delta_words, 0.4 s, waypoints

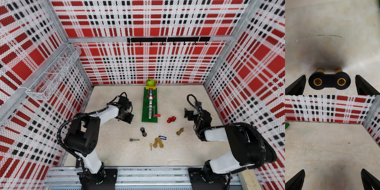R 363 707 447, 7 34 94, 100 -7 -5, 93. L -134 766 406, 11 96 26, 93 0 -38, 82. Camera 806, -1 77 64, 100 1 0

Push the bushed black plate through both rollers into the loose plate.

R right 0 L left 4 down 7 near 7 tipnear 1 close 1
